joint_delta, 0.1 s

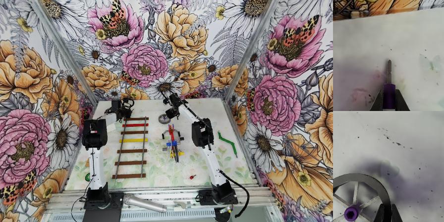R joints 21 149 132 -48 -12 -13, 551 -60 39, 33 33 -88, 60 -80 -8, 10. L joints 0 139 98 -5 18 9, 606 255 25, 67 -30 -68, -31 -94 11, 15. Camera -98 -26 885, 63 -1 -77, -3 -100 0

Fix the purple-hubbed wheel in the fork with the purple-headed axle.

R467443488436437642490 L464443539332607583485
